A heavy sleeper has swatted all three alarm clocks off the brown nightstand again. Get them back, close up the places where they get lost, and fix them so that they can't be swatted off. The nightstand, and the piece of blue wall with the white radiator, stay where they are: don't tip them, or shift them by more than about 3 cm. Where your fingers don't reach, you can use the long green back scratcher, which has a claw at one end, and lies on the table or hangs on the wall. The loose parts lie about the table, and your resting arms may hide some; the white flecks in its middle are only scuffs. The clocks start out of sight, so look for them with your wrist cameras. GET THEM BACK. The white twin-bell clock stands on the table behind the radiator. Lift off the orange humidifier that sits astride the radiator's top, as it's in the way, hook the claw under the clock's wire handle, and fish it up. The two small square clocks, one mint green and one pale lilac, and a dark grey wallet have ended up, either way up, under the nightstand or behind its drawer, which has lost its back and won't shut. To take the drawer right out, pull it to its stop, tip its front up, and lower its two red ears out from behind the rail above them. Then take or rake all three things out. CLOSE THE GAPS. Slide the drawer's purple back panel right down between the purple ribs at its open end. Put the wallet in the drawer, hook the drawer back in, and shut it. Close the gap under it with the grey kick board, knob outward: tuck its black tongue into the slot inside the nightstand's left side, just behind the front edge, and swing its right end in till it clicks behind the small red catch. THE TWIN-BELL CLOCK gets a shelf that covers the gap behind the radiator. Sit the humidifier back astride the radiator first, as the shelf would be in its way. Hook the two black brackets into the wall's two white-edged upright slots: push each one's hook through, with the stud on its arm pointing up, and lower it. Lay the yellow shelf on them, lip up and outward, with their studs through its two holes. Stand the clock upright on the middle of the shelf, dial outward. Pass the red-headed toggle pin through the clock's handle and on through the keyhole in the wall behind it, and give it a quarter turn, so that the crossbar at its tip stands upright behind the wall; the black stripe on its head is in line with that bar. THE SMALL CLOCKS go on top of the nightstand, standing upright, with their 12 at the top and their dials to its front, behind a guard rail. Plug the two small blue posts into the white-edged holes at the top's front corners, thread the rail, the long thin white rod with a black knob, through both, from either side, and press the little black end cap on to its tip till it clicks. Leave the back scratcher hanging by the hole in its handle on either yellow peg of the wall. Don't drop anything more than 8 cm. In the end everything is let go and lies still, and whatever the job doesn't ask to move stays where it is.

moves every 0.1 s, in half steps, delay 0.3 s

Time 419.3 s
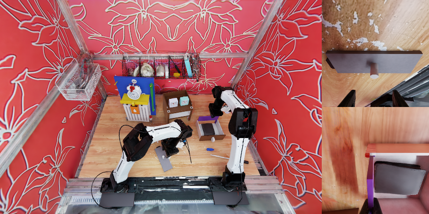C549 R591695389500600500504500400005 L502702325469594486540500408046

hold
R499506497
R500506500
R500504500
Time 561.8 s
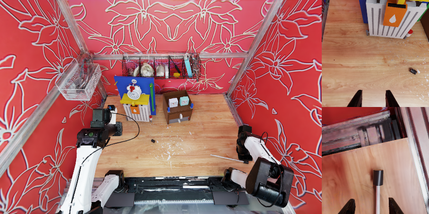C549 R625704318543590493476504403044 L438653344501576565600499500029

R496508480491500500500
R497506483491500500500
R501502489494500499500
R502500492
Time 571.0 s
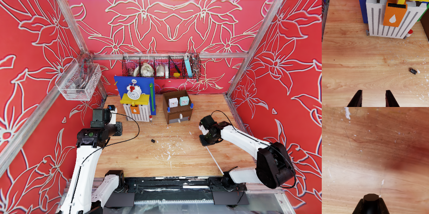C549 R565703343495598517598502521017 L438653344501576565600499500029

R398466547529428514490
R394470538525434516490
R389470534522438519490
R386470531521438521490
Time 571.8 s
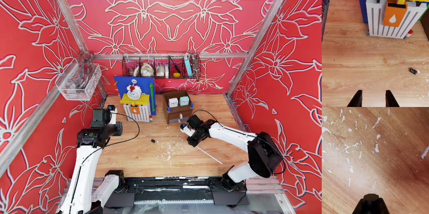C549 R542702343481597513570504571018 L438653344501576565600499500029

R372472513520440527490
R370472508520440529490
R367474502520440529490
R369474501519444531490
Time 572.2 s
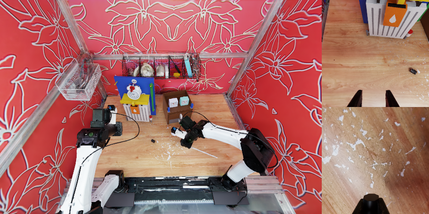C549 R531703342474596510551505586018 L438653344501576565600499500029

R391474506516454527490
R400474511514462526490
R406474511514468526490
R409476510512472526490
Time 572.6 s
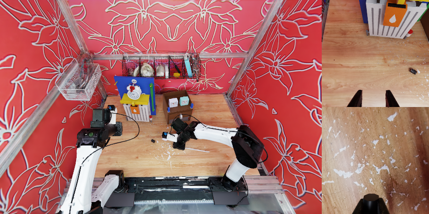C549 R516704338467594504523504597018 L438653344501576565600499500029

R421476509510478525490
R427478514510482522490
R432478519510486522490
R432478519510486522490
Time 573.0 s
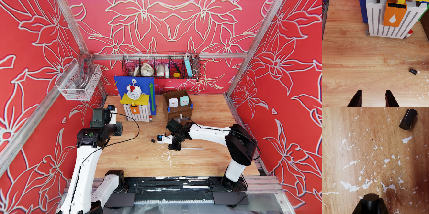C549 R508705336464593501510503600018 L438653344501576565600499500029

R432478517508488521490
R432478517508488521490
R432478517508488521490
R437478517508490521490
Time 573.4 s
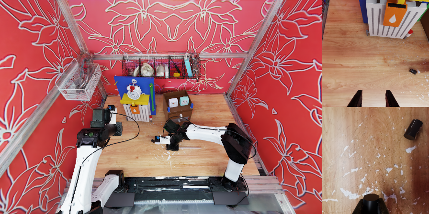C549 R505706336464593500505502600018 L438653344501576565600499500029

R443476518508490521490
R446474517508492521490
R448472517508492521490
R450472516508492521490
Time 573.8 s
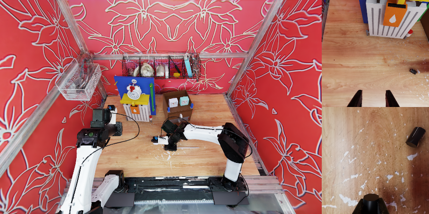C549 R502707336464593499503502600018 L438653344501576565600499500029

R450474516508492521490
R451474515508492521490
R456476515507494519490
R469482510505496513490
R481490507503498508490
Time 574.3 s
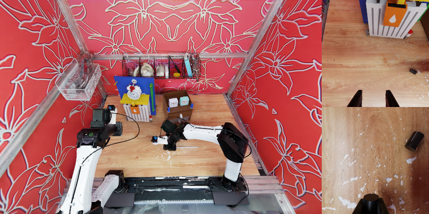C549 R501706337462592499502502600018 L438653344501576565600499500029

R495498502
hold
hold
R503502499
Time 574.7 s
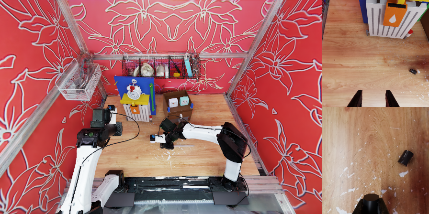C549 R496704338455589501500499600018 L438653344501576565600499500029

R504504500
R504504500
R503502499
R503504499
R503502499
R503502499
R503502499
R503502499
hold
R503502499
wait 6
R495520506503500504490
R489536510505500504490
R486542511506500507490
R492542507505500504490
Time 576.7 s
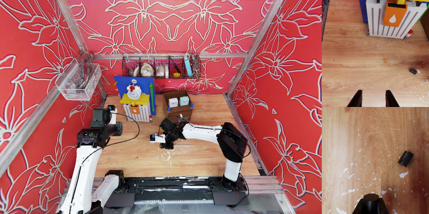C549 R496704338455589501500499600018 L438653344501576565600499500029

R496530505503500504490
R496522505
R498520504
R500520500502500501490
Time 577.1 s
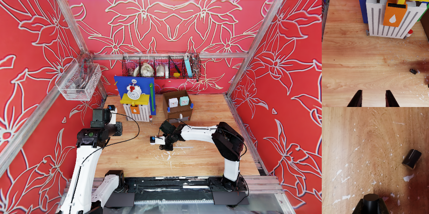C549 R495710339455589501500499600018 L438653344501576565600499500029

R503522499
R503520499500500500490
R504522497
R503516499
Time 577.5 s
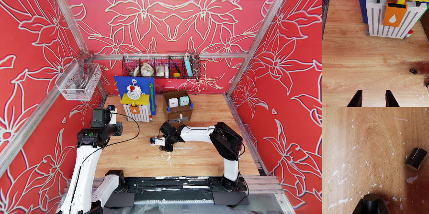C549 R495713339455589501500499600018 L438653344501576565600499500029

R502510501
R499506502
R499504502
R499504502
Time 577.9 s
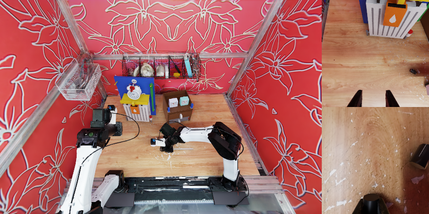C549 R496716338456590500500499600018 L438653344501576565600499500029

R500504500
R500504500
hold
hold
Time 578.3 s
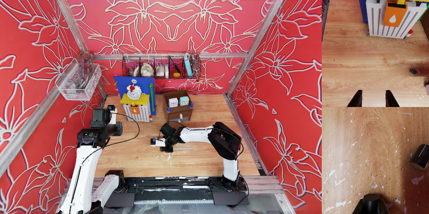C549 R496716338455589501500499600018 L438653344501576565600499500029

hold
hold
R500500500498500499515
R500500500498500499515
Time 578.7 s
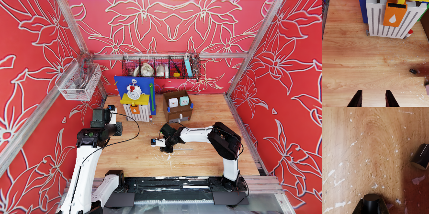C549 R496716338455589501500499600018 L438653344501576565600499500029

R500500500498500499513
hold
hold
hold
R528460502503512504500
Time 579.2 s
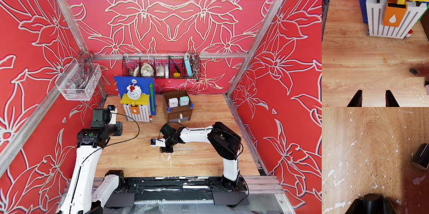C549 R496716338455589501500499600031 L438653344501576565600499500029

R557422505507524508500
R541422517505536504506
R504430539504544502507
R469462552500548496510
R463486551495552491506
R466496544493552490508
R474496536493550490506
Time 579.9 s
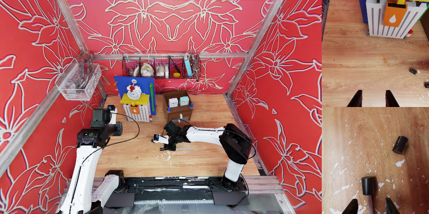C549 R499707341454588509514498599038 L438653344501576565600499500029

R481492531497542492500
R484488525500532496500
R484490519501524498500
R485490517503518499500
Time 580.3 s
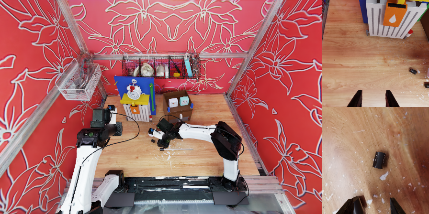C549 R493707348460590515535500593047 L438653344501576565600499500029

R484490515503514499500
R484488515504512500500
R482486514504510502500
R482486516505510503500
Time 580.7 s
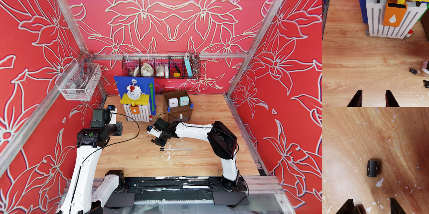C549 R490707350463591518545500589048 L438653344501576565600499500029

R485488513504508502500
R490488511504506500500
R494488508504504500500
R497488507
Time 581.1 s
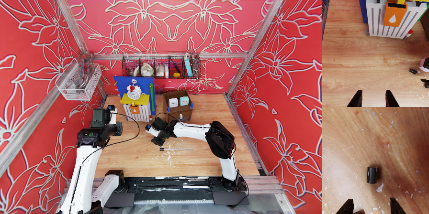C549 R488706351463591519548501588048 L438653344501576565600499500029

R497488505
R495488506
R496490505
R496490505
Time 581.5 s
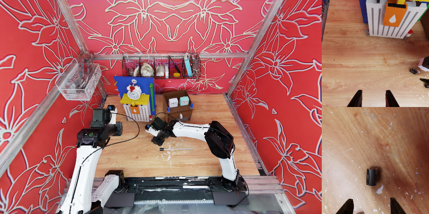C549 R487706351464591519549501587048 L438653344501576565600499500029

R498494504
R499494502
R499496502
hold
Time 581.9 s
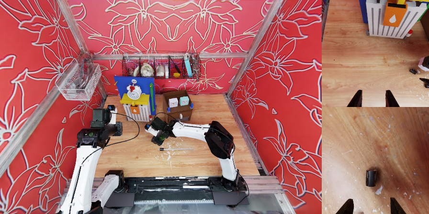C549 R487705352464591521550500587048 L438653344501576565600499500029

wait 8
R489514506500502500500
R481528509499504497500
R473538511
R475546510496504494500
R482546505496504494500
R489534504496504494500
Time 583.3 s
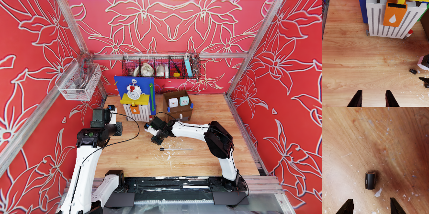C549 R485706353464591522551499586048 L438653344501576565600499500029

R496530500496502494500
R498530499498502495500
R503536499496502494500
R504540497496500494500
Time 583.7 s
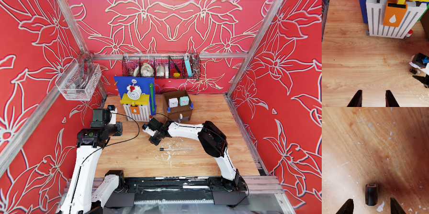C549 R482710354465591522552499586048 L438653344501576565600499500029

R502544496494500493500
R501538498496500494500
R501532498498500495500
R500522500
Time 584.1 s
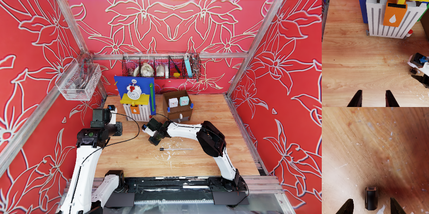C549 R482712355466592521552499585048 L438653344501576565600499500029

R498518499
R500518500
R501518498
R501518498
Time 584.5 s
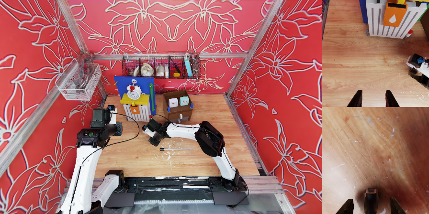C549 R482714354467592521552499585048 L438653344501576565600499500029

R501512498
R500506500
hold
hold
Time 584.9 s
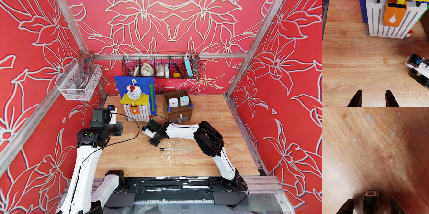C549 R482716354468593520552499585048 L438653344501576565600499500029

hold
R500498500500500500460
R500500500500500500460
R500498500500500500471
R500500500498500499484
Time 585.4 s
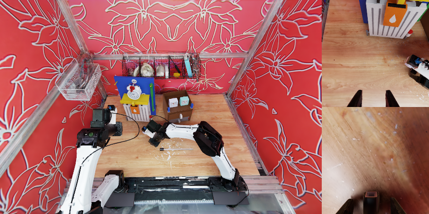C549 R482716354468593520552499585038 L438653344501576565600499500029

R500500500500500500484
R501500498498500499484
R504502497
R504502497
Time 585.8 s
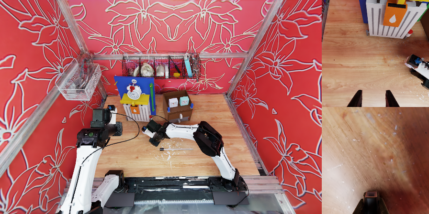C549 R481716354468593521552499585017 L438653344501576565600499500029

R504502497
R504502497
hold
hold
hold
